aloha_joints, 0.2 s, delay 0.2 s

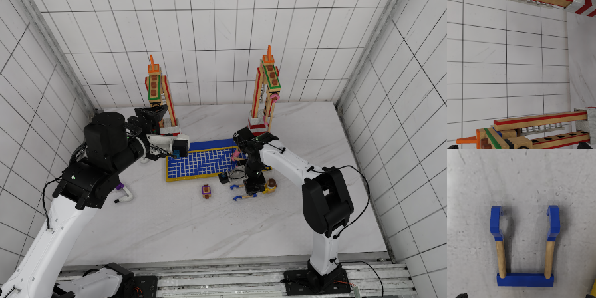R joints 29 111 88 -63 -7 -73, 320 -105 70, -2 12 -99, 98 21 0, 79. L joints -26 69 86 -36 5 81, 330 129 412, 81 -49 -32, -36 1 -93, 76. Camera -99 -2 933, 55 -2 -83, -4 -100 0
[-0.448, 1.200, 1.505, -0.624, 0.081, 1.412, 0.81, 0.508, 1.941, 1.527, -1.108, -0.114, -1.267, 0.84]

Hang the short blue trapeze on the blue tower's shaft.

[-0.448, 1.200, 1.505, -0.624, 0.081, 1.412, 0.82, 0.514, 1.973, 1.452, -1.000, -0.125, -1.266, 0.85]
